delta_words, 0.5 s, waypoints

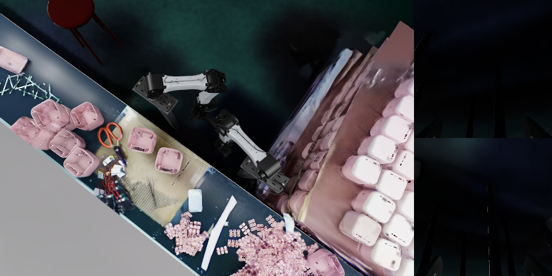R -46 1436 354, -2 95 -31, 99 -4 -16, 80. L 84 1456 153, -19 96 -19, 63 -3 -78, 80. Camera 1728, 0 99 16, 100 0 0

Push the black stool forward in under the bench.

R left 1 down 2 away 12 tipaway 3 tipleft 1 open 1 L right 5 up 2 near 3 tipnear 1 tipright 1 open 1
